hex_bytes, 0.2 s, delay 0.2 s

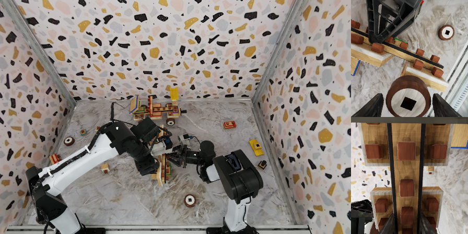R -62 766 416, -99 2 15, 1 100 -1, 31. L -115 698 339, 24 97 8, 39 -2 -92, 65. Camera 907, -2 77 63, 100 3 0

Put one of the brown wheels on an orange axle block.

800800800800800800FFF80E8017937EE8188014B1
